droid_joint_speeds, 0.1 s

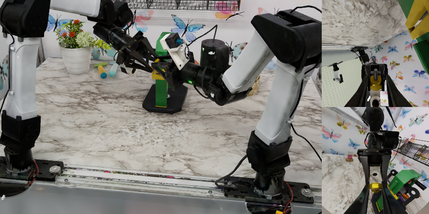R joints 38 82 23 59 -21 -19, 261 -9 213, 50 87 2, 82 -47 33, 25. L joints -26 104 84 -52 60 -86, 279 10 198, -24 -84 -49, 82 -45 36, 35. Camera -722 -154 617, 87 12 -48, 14 -99 0

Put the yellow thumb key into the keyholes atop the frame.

[0.00, 0.00, 0.00, 0.00, 0.00, 0.00, 0.84, 0.08, 0.04, 0.11, -0.24, 0.02, 0.15, 0.61]
